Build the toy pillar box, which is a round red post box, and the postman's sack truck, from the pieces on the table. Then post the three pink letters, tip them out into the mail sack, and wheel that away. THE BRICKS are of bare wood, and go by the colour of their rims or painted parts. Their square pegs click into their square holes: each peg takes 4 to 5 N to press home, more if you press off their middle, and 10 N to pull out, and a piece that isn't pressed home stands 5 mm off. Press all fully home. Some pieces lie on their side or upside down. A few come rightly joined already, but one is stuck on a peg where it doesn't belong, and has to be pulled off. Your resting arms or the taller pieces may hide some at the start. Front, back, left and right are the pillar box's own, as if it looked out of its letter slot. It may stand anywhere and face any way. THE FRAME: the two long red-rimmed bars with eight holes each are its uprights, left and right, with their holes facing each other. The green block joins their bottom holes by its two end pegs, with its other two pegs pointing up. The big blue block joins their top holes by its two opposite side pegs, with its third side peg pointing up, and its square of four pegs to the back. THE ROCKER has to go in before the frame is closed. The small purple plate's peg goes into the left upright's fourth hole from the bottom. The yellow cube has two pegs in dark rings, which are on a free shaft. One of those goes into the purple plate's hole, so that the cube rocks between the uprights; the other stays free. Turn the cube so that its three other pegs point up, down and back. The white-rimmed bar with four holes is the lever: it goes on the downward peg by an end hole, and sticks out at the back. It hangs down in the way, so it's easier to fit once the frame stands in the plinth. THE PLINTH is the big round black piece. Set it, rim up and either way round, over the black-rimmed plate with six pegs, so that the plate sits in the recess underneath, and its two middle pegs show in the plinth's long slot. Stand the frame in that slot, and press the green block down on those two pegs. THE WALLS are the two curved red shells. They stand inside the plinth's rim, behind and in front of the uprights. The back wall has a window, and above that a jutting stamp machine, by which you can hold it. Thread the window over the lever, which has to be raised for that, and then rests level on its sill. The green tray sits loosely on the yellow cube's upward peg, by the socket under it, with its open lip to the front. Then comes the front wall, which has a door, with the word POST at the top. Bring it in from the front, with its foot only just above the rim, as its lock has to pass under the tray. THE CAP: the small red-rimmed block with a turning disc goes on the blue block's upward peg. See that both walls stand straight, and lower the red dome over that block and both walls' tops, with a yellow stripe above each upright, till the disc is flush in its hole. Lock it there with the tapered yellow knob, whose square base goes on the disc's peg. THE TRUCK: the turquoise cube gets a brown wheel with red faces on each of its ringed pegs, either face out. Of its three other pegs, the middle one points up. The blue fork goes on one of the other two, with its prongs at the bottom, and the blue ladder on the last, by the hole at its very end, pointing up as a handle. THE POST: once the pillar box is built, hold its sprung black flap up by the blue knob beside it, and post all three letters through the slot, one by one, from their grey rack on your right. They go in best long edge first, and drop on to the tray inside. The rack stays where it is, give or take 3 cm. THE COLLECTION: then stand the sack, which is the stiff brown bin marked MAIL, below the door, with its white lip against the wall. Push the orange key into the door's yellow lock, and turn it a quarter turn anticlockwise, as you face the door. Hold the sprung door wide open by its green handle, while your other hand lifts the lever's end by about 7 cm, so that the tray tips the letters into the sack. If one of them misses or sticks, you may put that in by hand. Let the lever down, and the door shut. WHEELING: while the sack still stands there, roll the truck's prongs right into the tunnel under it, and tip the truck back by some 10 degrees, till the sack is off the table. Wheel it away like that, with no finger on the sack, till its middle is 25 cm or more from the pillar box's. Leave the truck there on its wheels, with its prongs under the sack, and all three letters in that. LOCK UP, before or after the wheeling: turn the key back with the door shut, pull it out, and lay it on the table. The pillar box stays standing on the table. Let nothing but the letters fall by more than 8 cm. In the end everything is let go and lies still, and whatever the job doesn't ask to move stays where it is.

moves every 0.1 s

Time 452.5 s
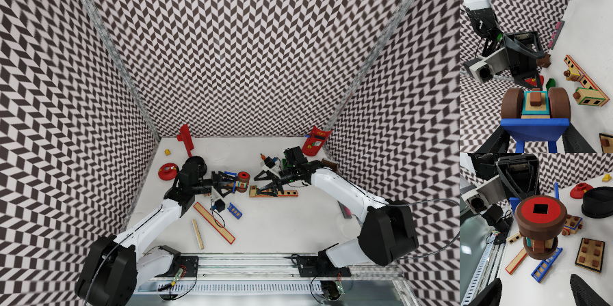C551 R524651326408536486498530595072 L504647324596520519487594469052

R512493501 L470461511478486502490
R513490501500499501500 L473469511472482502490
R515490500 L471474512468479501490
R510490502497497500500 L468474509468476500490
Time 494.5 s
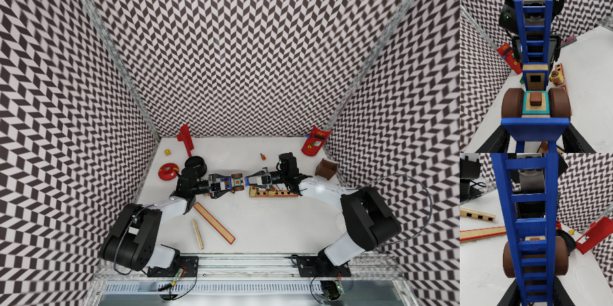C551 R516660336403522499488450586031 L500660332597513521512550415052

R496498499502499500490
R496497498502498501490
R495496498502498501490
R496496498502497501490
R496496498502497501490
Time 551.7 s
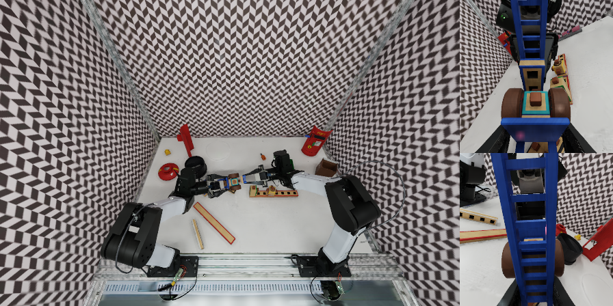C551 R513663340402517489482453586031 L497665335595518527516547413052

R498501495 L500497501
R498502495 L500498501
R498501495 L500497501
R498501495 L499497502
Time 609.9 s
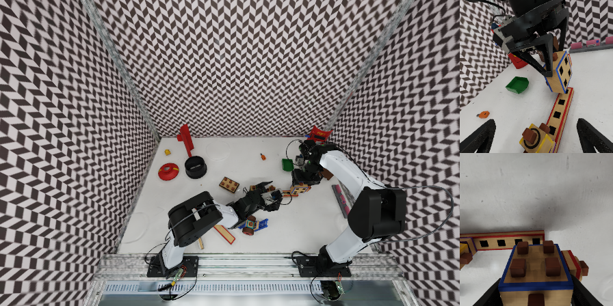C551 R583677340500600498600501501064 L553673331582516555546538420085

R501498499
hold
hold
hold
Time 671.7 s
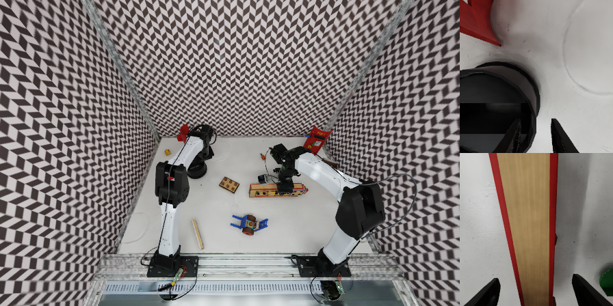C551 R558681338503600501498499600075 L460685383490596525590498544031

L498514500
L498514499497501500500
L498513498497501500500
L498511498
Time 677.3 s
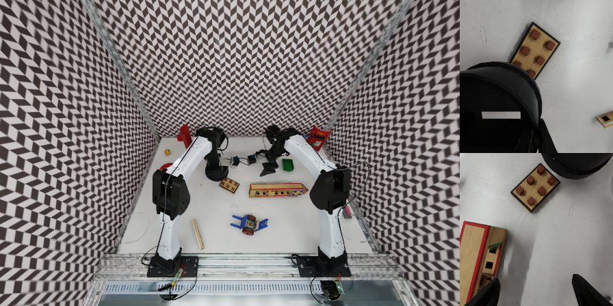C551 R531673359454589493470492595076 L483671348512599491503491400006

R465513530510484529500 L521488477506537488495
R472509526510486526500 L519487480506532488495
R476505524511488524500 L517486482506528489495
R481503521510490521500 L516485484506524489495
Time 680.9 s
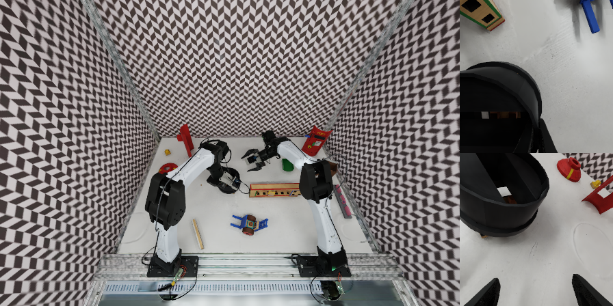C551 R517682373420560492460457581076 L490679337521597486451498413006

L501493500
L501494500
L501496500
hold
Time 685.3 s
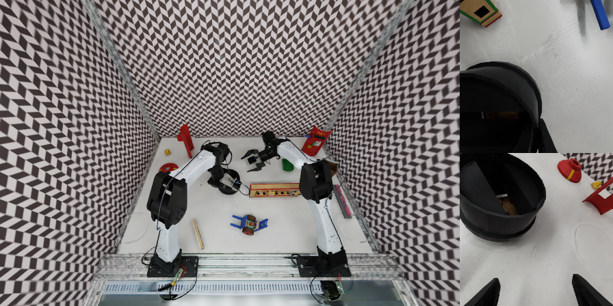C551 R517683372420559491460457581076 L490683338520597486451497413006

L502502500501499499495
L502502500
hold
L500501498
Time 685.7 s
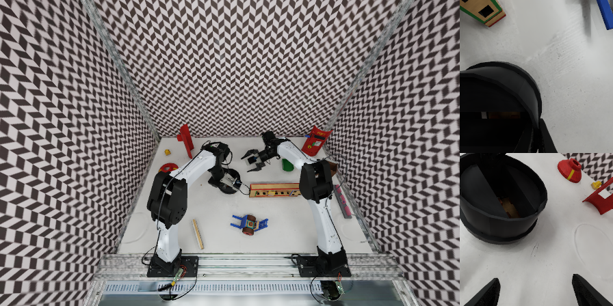C551 R517683372420559491460457581076 L491684338520597488451499413006

L500500497
L500500496
L500500496
L500500496
L500500496
L500500496
L500500497
L500499498
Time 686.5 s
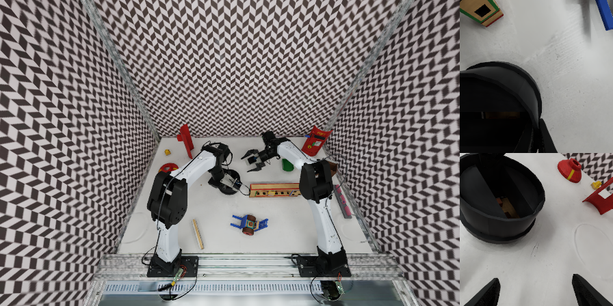C551 R517683372420559491460457581076 L491684338520597487451498413006

L500498499
L500498500
L500497500
L500497500
L500497500
L500497500
L500497500
L500497500
L500497500
L500497500
L500498500
L500498500
L500498500
L501498500
L500499500
L500500500
L500500500500500500495
hold
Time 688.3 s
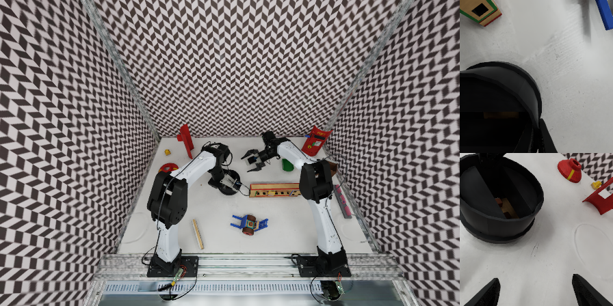C551 R517683372420559491460457581076 L490685338520597487451498413006

hold
L500499501
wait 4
L500502501
L499504500
L498507501500499500495
L498509501
L498510501
L499509501
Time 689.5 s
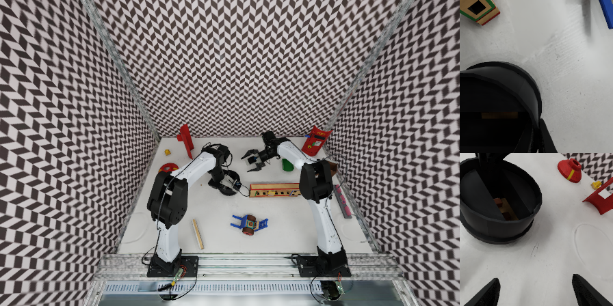C551 R517683372420559491460457581076 L490686337520597487451498413006

L499508501499499500495
L500508501
L499508501
L499508500
L499508500
L499507500
L499507500
L499507500
L499507500
L499507500
L499507500
L499507499
L499507499
L499507499
L499507499
L499507499
L499507499
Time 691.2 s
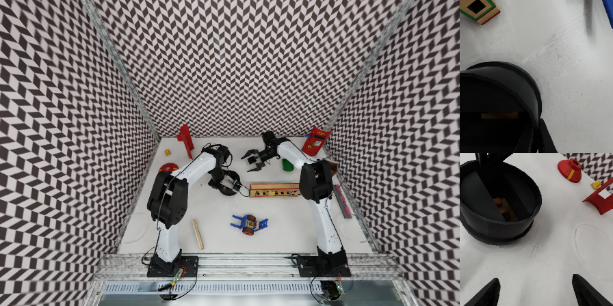C551 R517683372420559491460457581076 L490687338520597487452498413006

L499506499
L499506500
L499504500
L499503500
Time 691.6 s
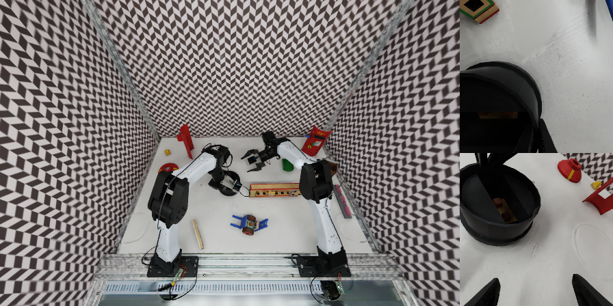C551 R517683372420559491460457581076 L490688338520597487452498412006

L499502500
L499502500
L499502500
L499502500
L499502500
L500502500
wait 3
L500501500500500500522
L500501500500500500522
L500501499500500500516
L498501498
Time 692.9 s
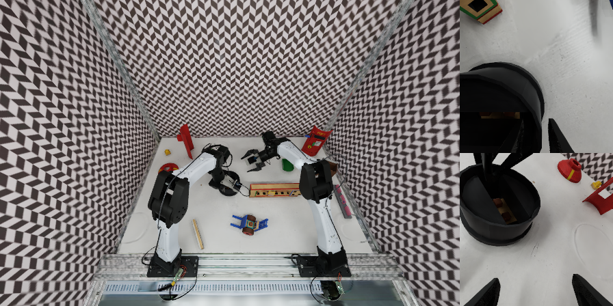C551 R517683372420559491460457581076 L491688338521597487452499412026

L498501498
L497501497
L497501497
L497501497
L497501497
L497501497
L497501497
L497501497
L497500498
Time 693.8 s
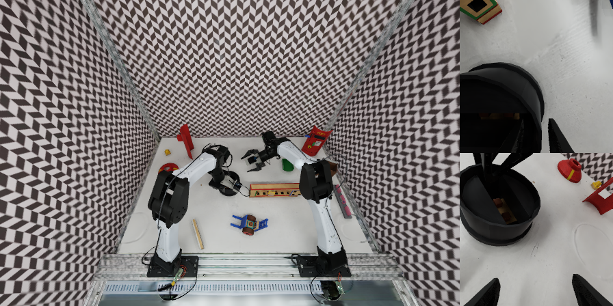C551 R517683372420559491460457581076 L491689338521597487452498412026

L497500498
L498500498
L498500498
L498500498
L498500498
L498500498
L498499499
L498499499
L498499499
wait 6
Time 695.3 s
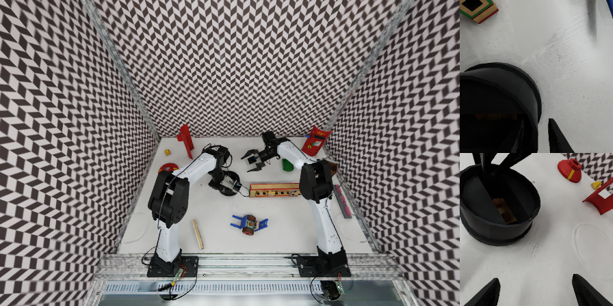C551 R517683372420559491460457581076 L491689338520597486452498412026

hold
hold
hold
R506497499499501499500
R511493498498503499500
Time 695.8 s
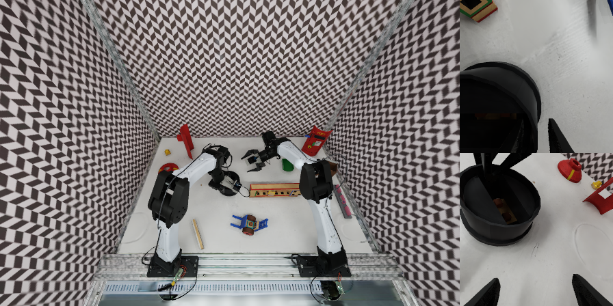C551 R517683372420559491460458581076 L490689338520597486452497412026

R520488496497505498500
R527484495496506497500
R537479492494508495493
R544477487491510494493
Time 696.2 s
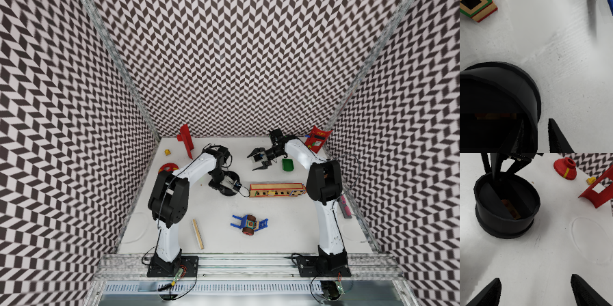C551 R524677371420560494463460584073 L490689338520597486452497412026

R553476477488513492489
R558474470486514492493
R558481463484515492491
R556490461484514492494
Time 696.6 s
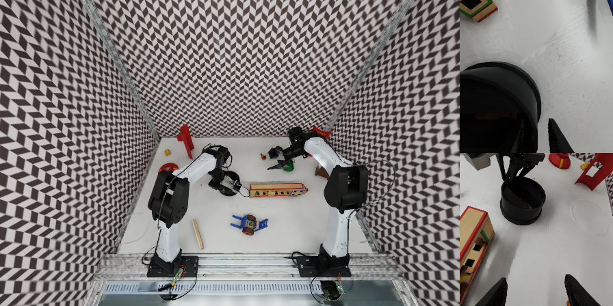C551 R542667364423564499475471592061 L490689338520597486452497412026

R547504459483513493500
R540513461484511493500
R532515465486510494500
R527514469488508495500
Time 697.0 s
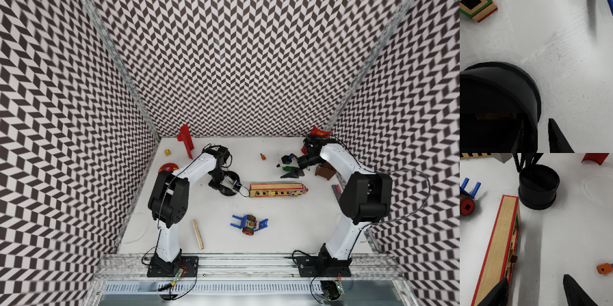C551 R558667351427569500488487598058 L490689338520597486452497412026

R522511473490507496500
R519510475491506496500
R515510478492506497500
R513510480493505497500
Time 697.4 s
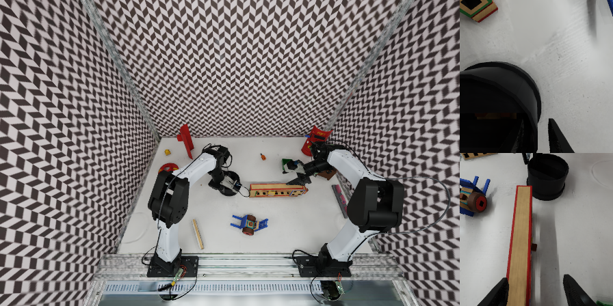C551 R563669343429570500494494600058 L490689338520597486452498412026

R510509483494504497500
R510509486494504498500
R504510490496502498500
R499511493496501498500
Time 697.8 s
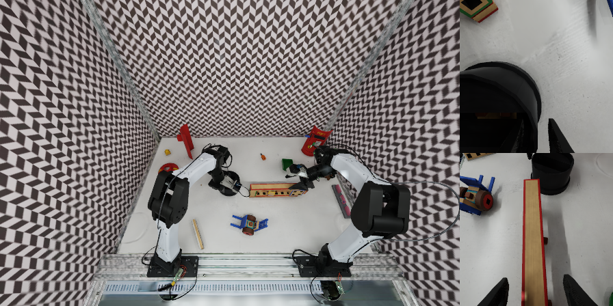C551 R566671339430571499498499600058 L490688338520597486452498412026

R495512497
R494511500
R494510500
R494509501
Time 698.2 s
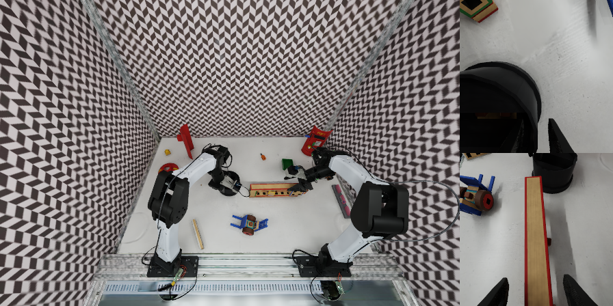C551 R564673338430571499498500600058 L490688338520597486452498412026

R495509501
R495508501
R497507501
R498505501
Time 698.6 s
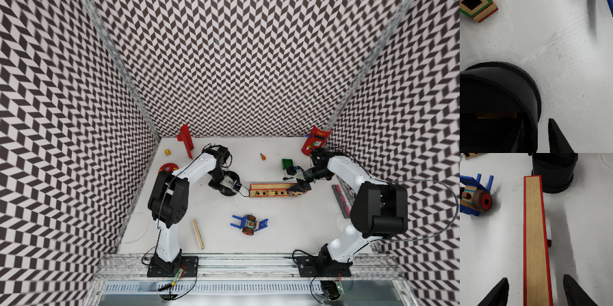C551 R563674338430571499498500600058 L490688338520597486452498412026

R499505500
R499505500
R499505500
R499505500
R499505500
R498505500
R499504499
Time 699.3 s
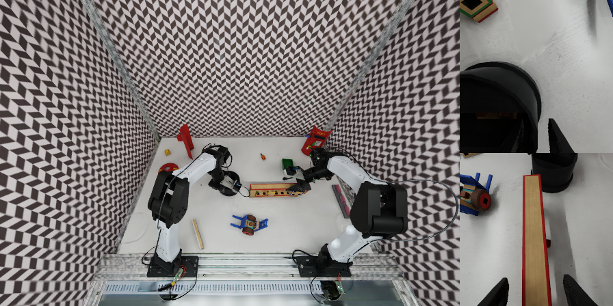C551 R563674338430572499498500600058 L490688338520597486452498412026

R499504499
R500503499
R500503500
R500503500
R500503500
R500503500
R500503500
R500503500
R499503500
R499502500
R499502500
R500502500
R500502500
R500502500
R500502500
hold
R498503500
R496503500
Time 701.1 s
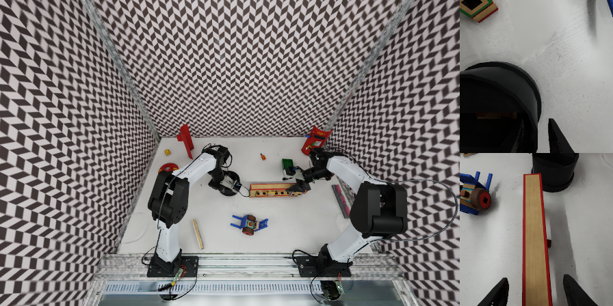C551 R563674338431572499498500600057 L490688338520597486452498412026

R493507500
R491511500
R490513501
R491512502
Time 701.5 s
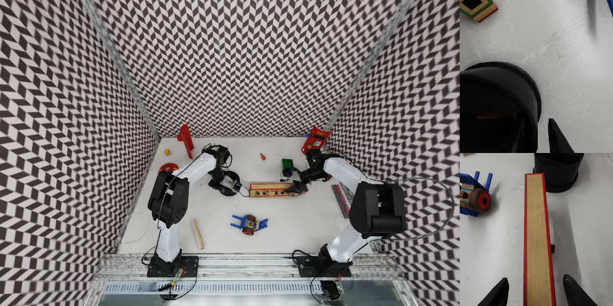C551 R560677337431572498497501600057 L490688338520597486452498412026

R493510503
R494509503
R494509503501500500500
R496508502
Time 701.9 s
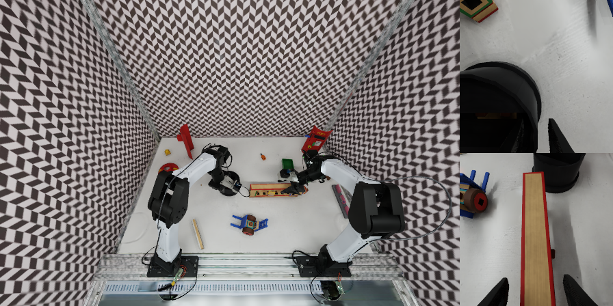C551 R558679338431572498497500600057 L490688338520597486452498412026

R496507502
R497507502
R496507501
R496507501
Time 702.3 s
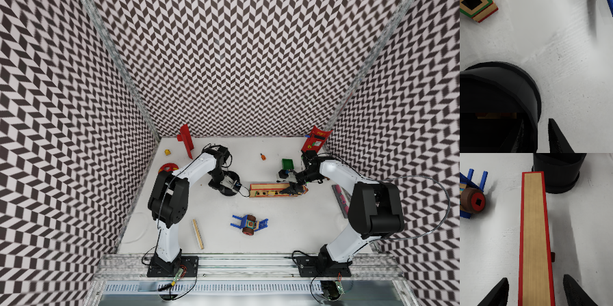C551 R557680338431572499497499600057 L490688338520597486452498412026

R498506501
R499505501
R500505501
R500504500
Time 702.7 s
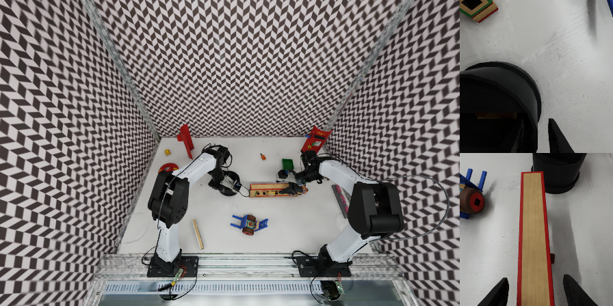C551 R557680338431572499497499600057 L490688338520597486452498412026

R500504500
R500504500
R500504500
R500504500
R500504500
R500502500
hold
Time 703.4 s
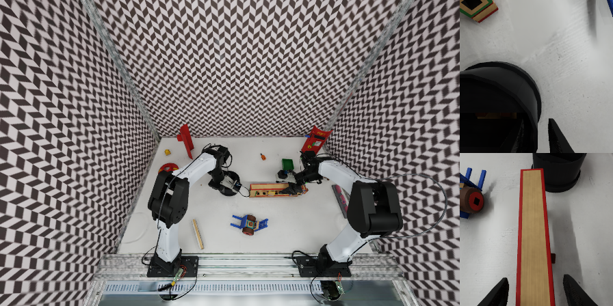C551 R557681338431572498497500600057 L490688338520597486452498412026

hold
hold
R500500500500500501460
R500500500500500501460
R500500500500500500462
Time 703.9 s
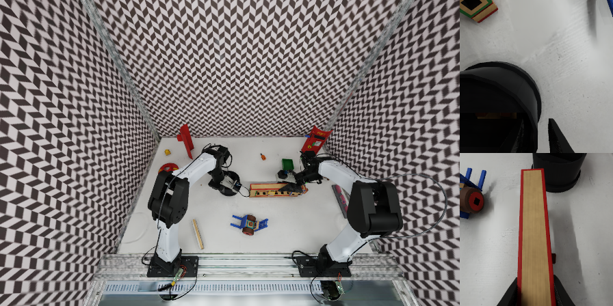C551 R557681338431572498497500600032 L490688338520597486452498412026

R500500500500500500469
R500500500500500500469
R500500500500500500469
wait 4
L499496501
L498492501
L497487501
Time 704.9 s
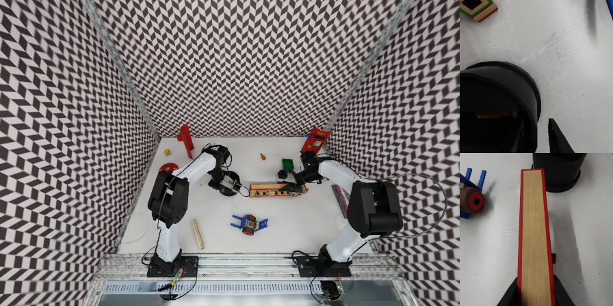C551 R557681338431572498497500600032 L490688338520597486452497412026

L497483502
L496479502
L495476502
L494475500500498500500
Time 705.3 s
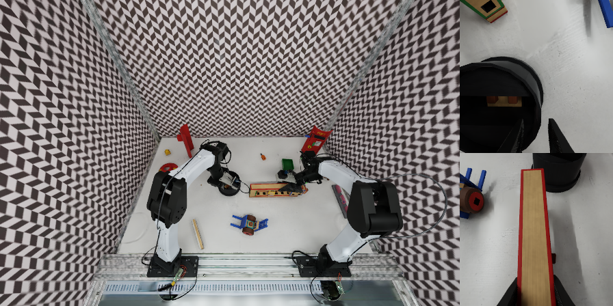C551 R557681338431572498497500600032 L489682339521597487453498412026

L493474498501495500500
L493474496502490500500
L494474496503486500500
L494474496504481499500
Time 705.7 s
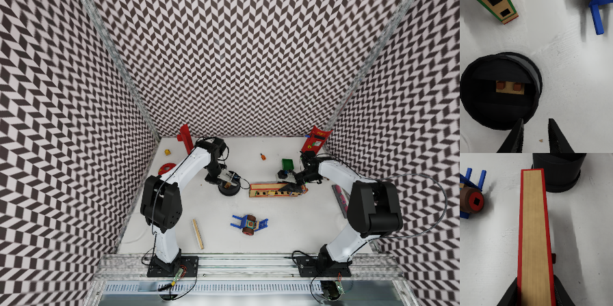C551 R557681338431572498497500600032 L488674339523597493461503408026

L492476495504478499500
R500496500 L490476493504473498500
R500492500 L490475495505469497500
R500487500 L489473495505466495500
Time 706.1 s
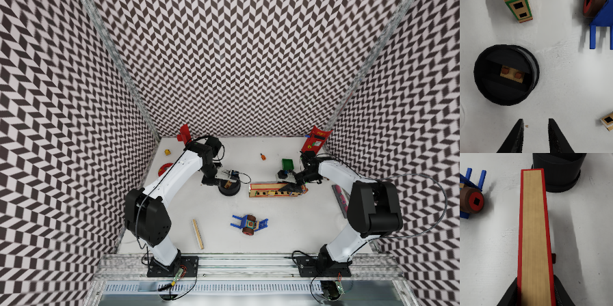C551 R557681338431572498497500600032 L485664335527596503485507401026

R500481500 L490472496506464493500
R500474500 L489472497506463492500
R499469501 L488473497506463490500
R498461501 L484472501507463489500
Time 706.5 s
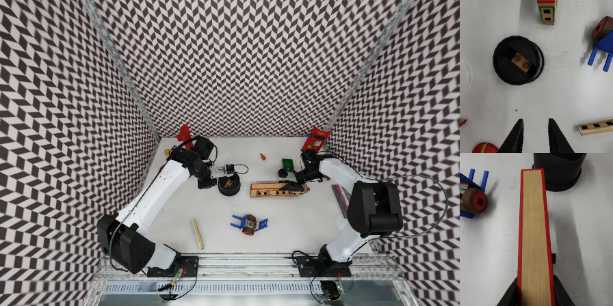C551 R557679338433574496497502600032 L482654331531593519520513403026

R496455501502500503490 L479471504508463488500
R492447497503500503490 L473467509510463488500
R489441493503500503490 L469465511512464488500
R481435485503500503490 L466464510513465488500
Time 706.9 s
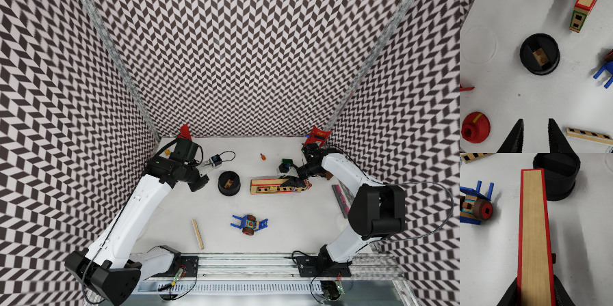C551 R556669338433574497497501600032 L472642329532586539554517418026

R476431480502500503490 L465464508514466488500
R456443485504500504490 L465464506514467487500
R439455493506499504490 L465464504515467487500
R423468500508500506490 L466466502515469486500
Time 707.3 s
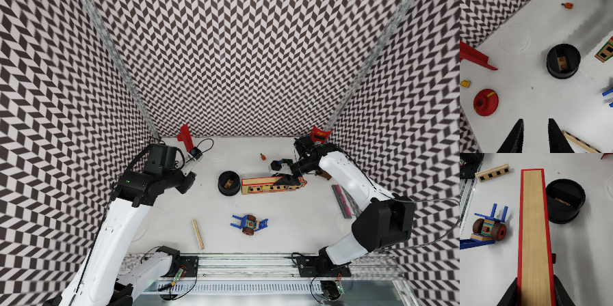C551 R544657333434575495493500600032 L462632327527577558577518439026

R416473509511501509490 L468467501515471486500
R414470510512503513490 L471471501514474487500
R413467509512504516490 L475473501513477488500
R439471511510505514490 L484483506509484492500
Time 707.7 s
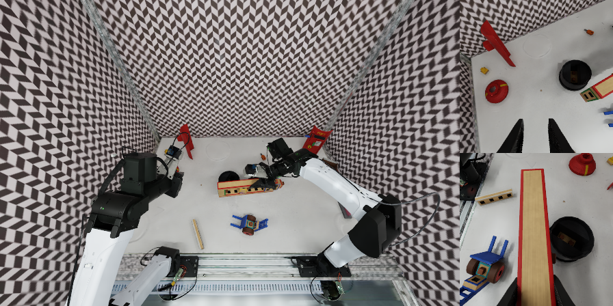C551 R518655329431572495488495599032 L453623323519566573592513464026

R465475515508505511490 L491490510506490496500
R487478518507505509490 L496495514504494498500
R495480517506504507490 L497496514504496499500
R495481514506502507490 L498496514504497500500
